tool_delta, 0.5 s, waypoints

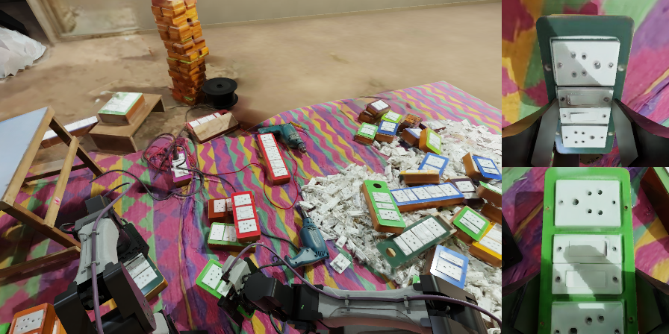R -61 726 222, -75 50 43, 49 -1 87, 81. L -365 724 305, -16 97 16, 71 0 70, 57. Camera 816, -1 72 70, 100 2 0

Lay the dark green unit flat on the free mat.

R500500500500500500484 L534501503499514498459
